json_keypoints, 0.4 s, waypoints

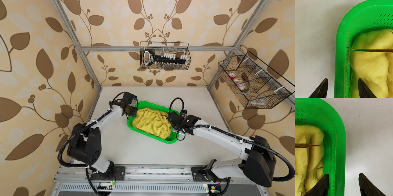R 253 -160 105, 40 -21 -89, -32 -95 8, 50. L 380 182 105, 43 -14 -89, -34 -94 -1, 50. Camera -46 62 792, 63 1 -77, 1 -100 -1
{"right": {"points": [204.2, -134.7, 211.8, 263.9, -126.4, 102.3, 241.6, -192.8, 107.5]}, "left": {"points": [328.3, 199.6, 212.4, 367.7, 149.3, 105.0, 391.5, 215.2, 105.7]}}

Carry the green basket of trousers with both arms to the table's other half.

{"right": {"points": [207.4, -134.2, 195.5, 273.9, -122.5, 90.1, 249.3, -189.5, 91.3]}, "left": {"points": [329.3, 202.4, 197.6, 371.1, 148.9, 92.4, 395.9, 215.8, 92.5]}}
